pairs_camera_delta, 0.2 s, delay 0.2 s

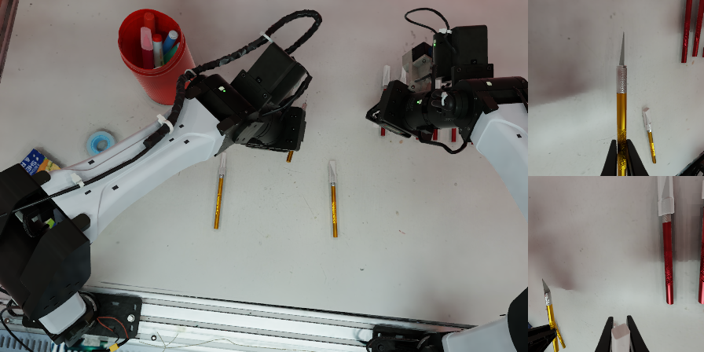R 195 -105 704, -40 -7 91, 86 32 40, 11. L 49 -67 698, 46 11 88, 87 13 -48, 7. Camera 746, 0 -18 -98

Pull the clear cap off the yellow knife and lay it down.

R: position x=+105 y=+85 z=-5 rotation rx=-9.5 ry=+16.0 rz=-11.4 grip=-11 | L: position x=+4 y=-41 z=+34 rotation rx=+8.6 ry=-21.3 rz=-3.9 grip=-7
